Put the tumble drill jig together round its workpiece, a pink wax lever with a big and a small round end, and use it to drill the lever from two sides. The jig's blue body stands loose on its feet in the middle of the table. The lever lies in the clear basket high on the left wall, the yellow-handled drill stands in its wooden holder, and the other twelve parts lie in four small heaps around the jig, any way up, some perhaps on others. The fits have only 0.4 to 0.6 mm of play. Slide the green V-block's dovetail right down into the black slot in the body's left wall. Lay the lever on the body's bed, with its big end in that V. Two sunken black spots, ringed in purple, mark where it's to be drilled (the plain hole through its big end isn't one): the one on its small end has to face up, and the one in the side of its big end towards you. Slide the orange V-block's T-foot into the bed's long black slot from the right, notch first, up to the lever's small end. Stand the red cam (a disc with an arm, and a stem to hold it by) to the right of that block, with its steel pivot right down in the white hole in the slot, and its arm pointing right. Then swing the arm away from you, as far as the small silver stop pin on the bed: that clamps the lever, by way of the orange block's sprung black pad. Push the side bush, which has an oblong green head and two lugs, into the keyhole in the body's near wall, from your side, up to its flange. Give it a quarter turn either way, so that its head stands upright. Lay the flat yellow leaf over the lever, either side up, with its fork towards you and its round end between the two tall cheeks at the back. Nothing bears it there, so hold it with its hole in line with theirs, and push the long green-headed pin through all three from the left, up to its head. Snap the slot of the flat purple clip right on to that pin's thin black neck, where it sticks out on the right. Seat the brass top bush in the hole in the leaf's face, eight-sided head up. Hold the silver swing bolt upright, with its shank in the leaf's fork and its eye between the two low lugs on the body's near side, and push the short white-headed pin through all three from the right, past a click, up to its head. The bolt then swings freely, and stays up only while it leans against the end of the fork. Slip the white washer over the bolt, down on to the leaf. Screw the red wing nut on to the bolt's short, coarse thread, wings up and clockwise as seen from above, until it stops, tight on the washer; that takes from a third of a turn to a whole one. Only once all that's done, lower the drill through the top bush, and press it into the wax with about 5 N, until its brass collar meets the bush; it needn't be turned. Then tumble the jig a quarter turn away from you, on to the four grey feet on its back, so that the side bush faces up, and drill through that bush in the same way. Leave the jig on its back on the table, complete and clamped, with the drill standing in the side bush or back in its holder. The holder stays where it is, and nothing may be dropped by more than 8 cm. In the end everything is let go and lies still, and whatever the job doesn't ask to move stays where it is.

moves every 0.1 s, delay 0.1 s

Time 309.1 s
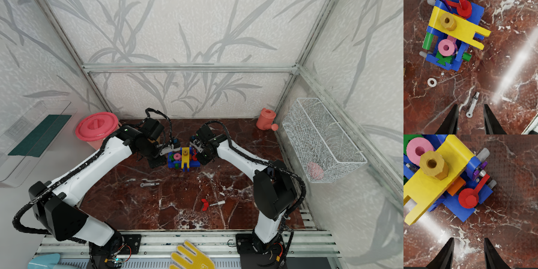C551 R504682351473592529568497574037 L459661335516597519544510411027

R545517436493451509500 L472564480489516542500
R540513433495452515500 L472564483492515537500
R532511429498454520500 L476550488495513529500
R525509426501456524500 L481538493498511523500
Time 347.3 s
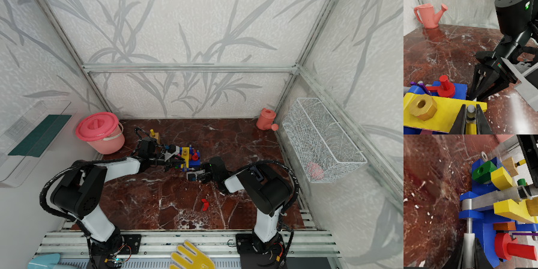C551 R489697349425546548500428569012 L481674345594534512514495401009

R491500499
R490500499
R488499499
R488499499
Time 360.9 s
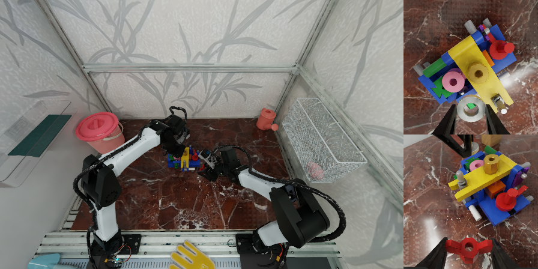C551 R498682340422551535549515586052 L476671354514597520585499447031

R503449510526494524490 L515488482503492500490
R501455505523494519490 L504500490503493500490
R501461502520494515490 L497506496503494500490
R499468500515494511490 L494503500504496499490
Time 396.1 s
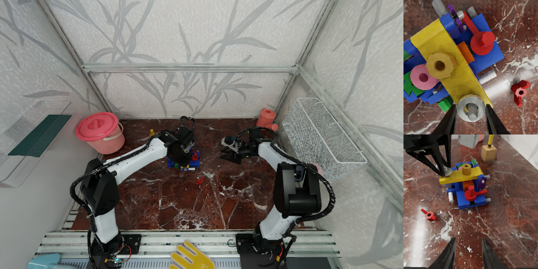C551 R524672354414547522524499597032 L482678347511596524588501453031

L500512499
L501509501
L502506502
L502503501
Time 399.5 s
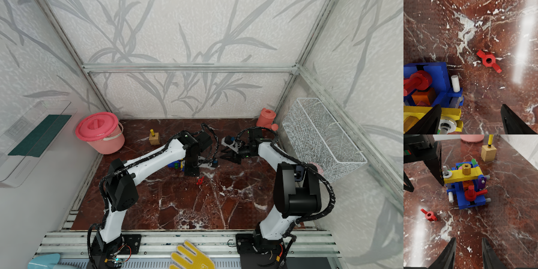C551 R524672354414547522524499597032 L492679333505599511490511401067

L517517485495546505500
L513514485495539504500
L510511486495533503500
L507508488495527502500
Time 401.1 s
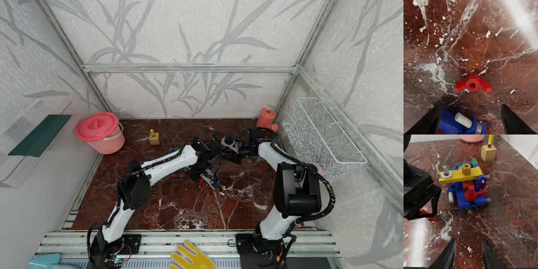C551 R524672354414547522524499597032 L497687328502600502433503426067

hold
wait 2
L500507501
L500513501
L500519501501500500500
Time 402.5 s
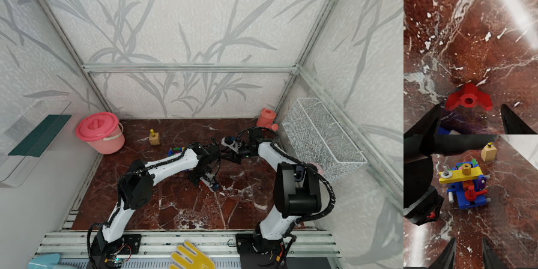C551 R524672354414547522524499597032 L496695327501600502433502426067

L501511502
L501508502
L501507502
L500506501
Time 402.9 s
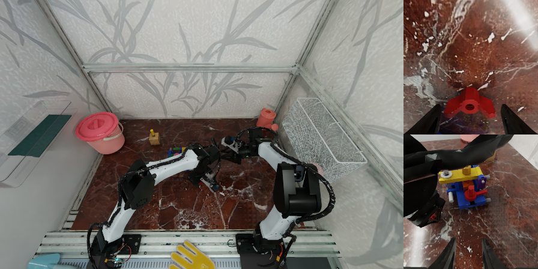C551 R524672354414547522524499597032 L496697327502600502433503426067

L500506501
L500506501
L500504501
L500503501
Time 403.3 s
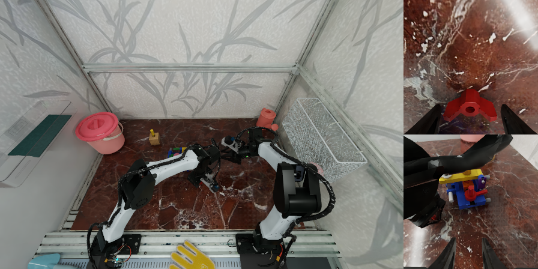C551 R524672354414547522524499597032 L496698327502600502433503426067

hold
hold
hold
hold
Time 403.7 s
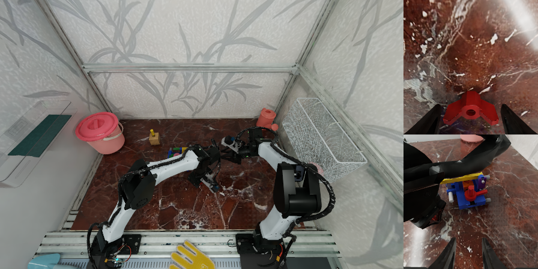C551 R524672354414547522524499597032 L497698327502600502433503426067

L499500500500500500476
L499500500500500500476
L499500500500500500486
L500499500500500500491
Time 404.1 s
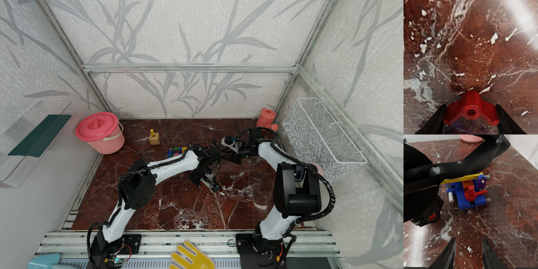C551 R524672354414547522524499597032 L497698328502600502433503426053

L500499500500500500491
L500499500500500500491
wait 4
L499481500500498500490
L498462500500496500490
L493453500500482499490
L489451500500468498490
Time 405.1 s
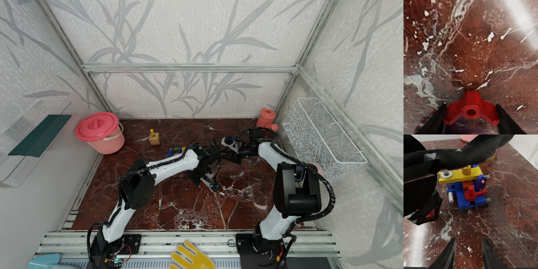C551 R524672354414547522524499597032 L497695328501600502434503425053

L482459497499457498490
L481460498500451497490
L481460501502448495490
L480464501501447495490
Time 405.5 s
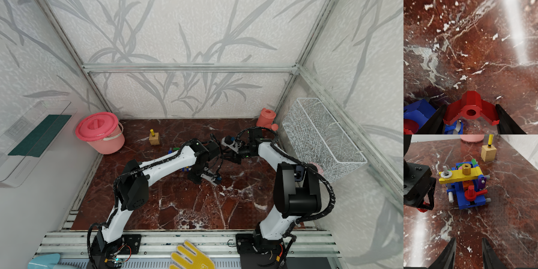C551 R524672354414547522524499597032 L495687326500600502464502407053

L480468499500446496490
L481471499500446495490
L482473499500446495490
L482473499500446495490
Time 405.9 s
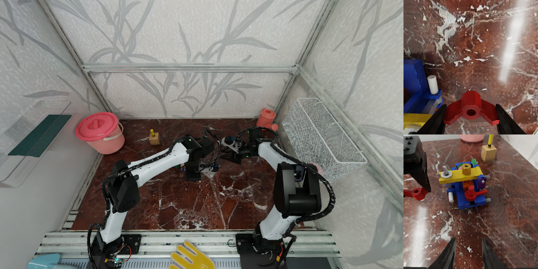C551 R524672354414547522524499597032 L491681326500600503513503401053

L486472502500446494490
L486473502500446494490
L487474503500446494490
L488475503500446495490
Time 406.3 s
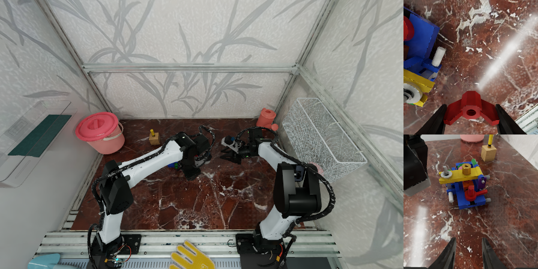C551 R524672354414547522524499597032 L488676328500600503563502423053

L490475505499446494490
L491475506499446494490
L493473509500445493490
L496471512502445493490
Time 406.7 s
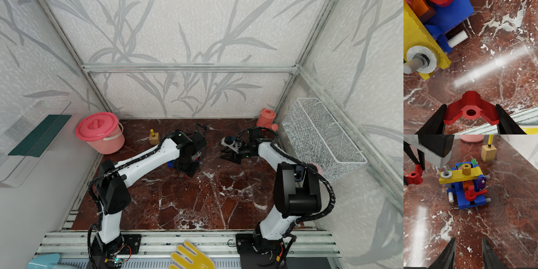C551 R524672354414547522524499597032 L486675330499600501590501457053

L498471513502446493490
L498472514501446493490
L498476515500446494490
L498480515499446494490
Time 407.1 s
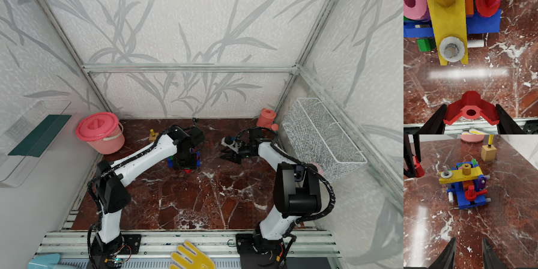C551 R524672354414547522524499597032 L487669334503600503600497505053

L498485515498446495490
L498490515496446496490
L497492516496446496490
L497491516496446496490
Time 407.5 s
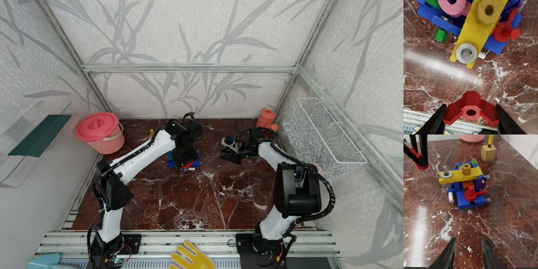C551 R524672354414547522524499597032 L487665340506600504585493552053

L495491514496450496490
L494492513496454496490
L489497514496462498490
L486502515495470500490
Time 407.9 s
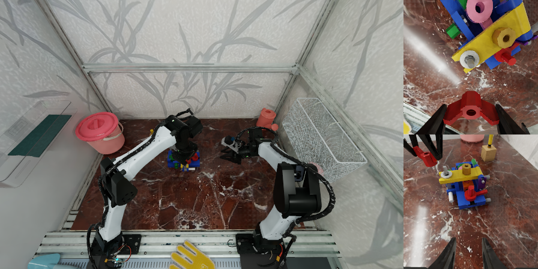C551 R524672354414547522524499597032 L485664346508600504553492584053

L484506516495480502490
L483507514496488503490
L486504508497493502490
L491499503498496501490
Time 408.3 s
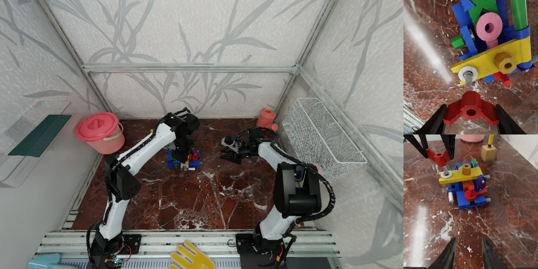C551 R524672354414547522524499597032 L481667351506600501536497593053

L494496501499497500490
L495496500
L496495501
L496495501
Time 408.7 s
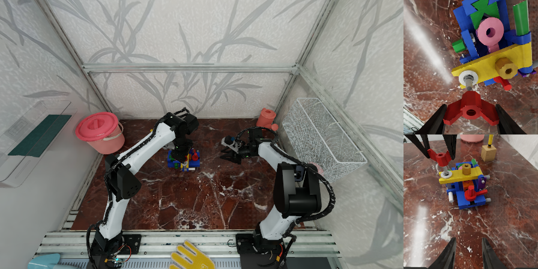C551 R524672354414547522524499597032 L480668351505600500535498594053

L496496501
L497498501
hold
hold
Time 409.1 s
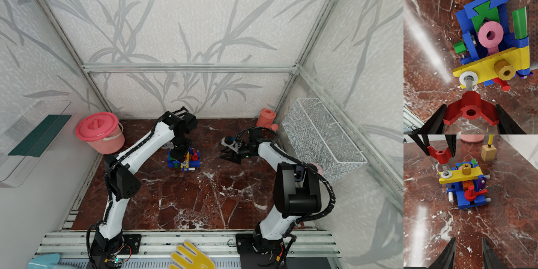C551 R524672354414547522524499597032 L479667351505600500534498594053

hold
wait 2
L500503500500500502490
L500506500500500504490
L500506500499500505490
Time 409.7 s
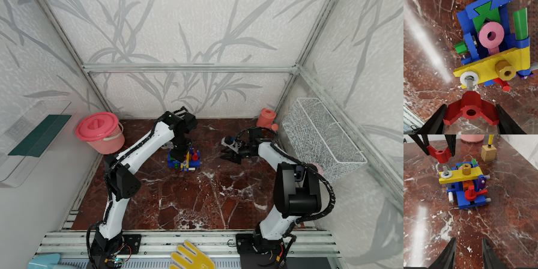C551 R524672354414547522524499597032 L479667351505600500533498594053

L499507500499500505490
L498507500499500504490
L497506498499500504490
L498505498500501503490
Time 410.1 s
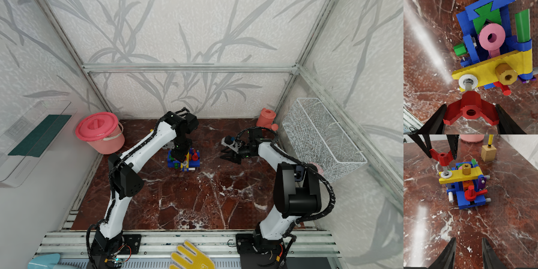C551 R524672354414547522524499597032 L479668352503600498532501595053

L498506499500501503490
L498507499500501503490
L499508499499501503490
L499509499499501504490
L499510499499501504490
L499509499499501504490
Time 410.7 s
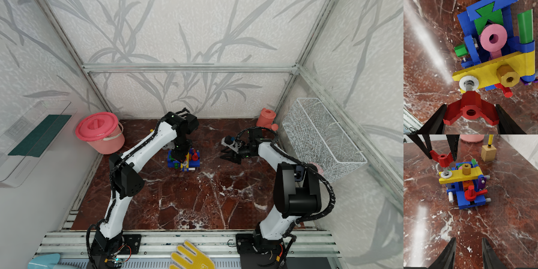C551 R524672354414547522524499597032 L479670352502600497532502595053

L499506499500501503490
L499505499500501503490
L499506499500501503490
L499508500499501503490
L499509500499501503490
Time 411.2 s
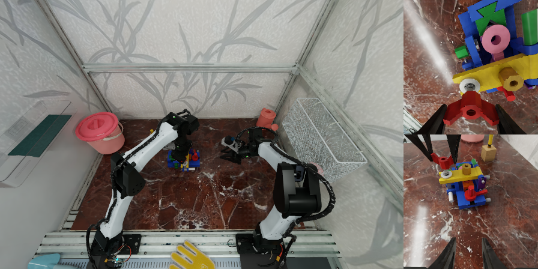C551 R524672354414547522524499597032 L479671352501600496532503595053

L500510500499501503490
L500508500500501503490
L500507500500501503490
L500507500
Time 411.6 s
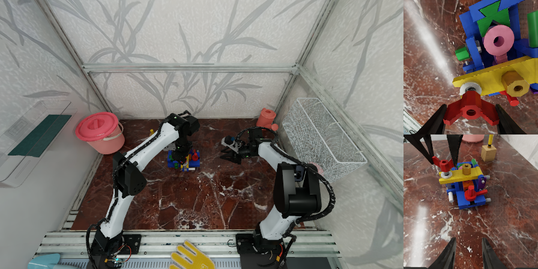C551 R524672354414547522524499597032 L479673351499600495532505595053

L500508500
L500508500
L500508500
L500509500
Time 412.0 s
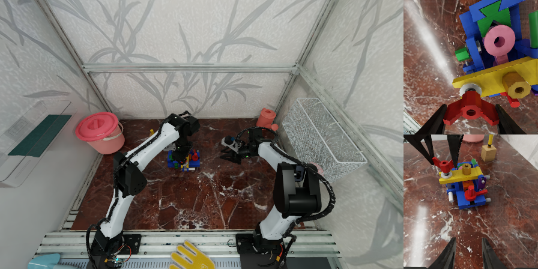C551 R524672354414547522524499597032 L479674351499600494532506595053

L500509500
L500507500
L500506500
L500504500
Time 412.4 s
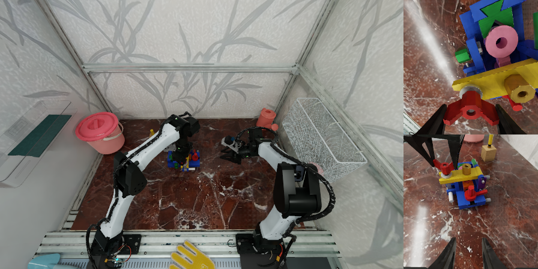C551 R524672354414547522524499597032 L479675351498600493532507595053

L500504500
L500504501
L500500500500500500490
hold
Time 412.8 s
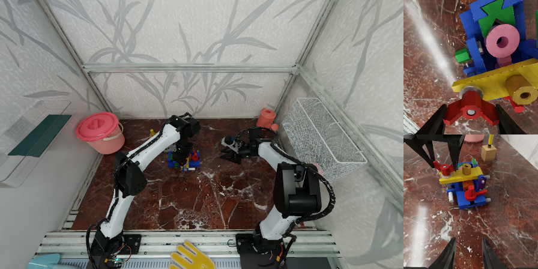C551 R524672354414547522524499597032 L479676351498600494532507594053

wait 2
L500504499
L500508499
L499508499499520499490
L500508499499540499490
L500508500498557499490
L500508499498566499490
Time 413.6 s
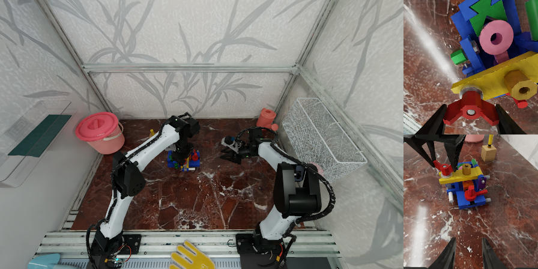C551 R524672354414547522524499597032 L479676351498600495549505587053

L500508499498570499490
L500507499498572499490
L501506500499574499490
L501506500499574499490
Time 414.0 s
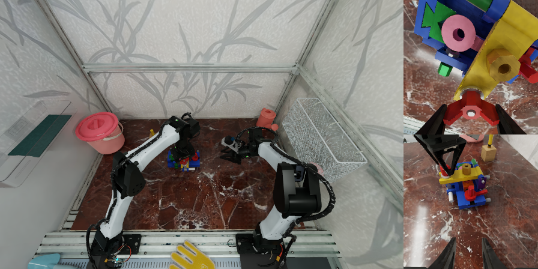C551 R524672354414547522524499597032 L481676349497600496591504541053

L501506500499575499490
L501506500499575499490
L501508499498575499490
L501511499498576499490
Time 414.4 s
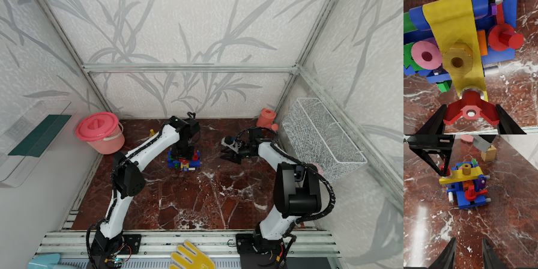C551 R524672354414547522524499597032 L481676347497600497597502474053

L501510499498576499490
L501510499498576499490
L501510499498563499490
L501510498498550500490
